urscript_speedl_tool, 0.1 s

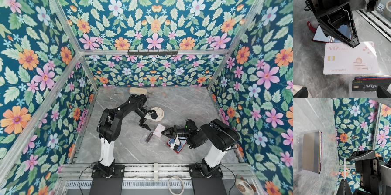R 109 789 316, -100 8 1, -8 -100 5, 0. L 43 776 379, 67 63 -40, -54 4 -84, 94. Camera 911, 0 78 62, 100 0 0

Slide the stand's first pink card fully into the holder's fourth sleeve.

speedl(in_tool([0.004, -0.004, -0.002, 0.02, -0.02, 0.02]), a=5) # right
rq_move(255) # right
speedl(in_tool([-0.004, 0.000, 0.005, -0.02, -0.02, -0.02]), a=5) # left
rq_move(0) # left
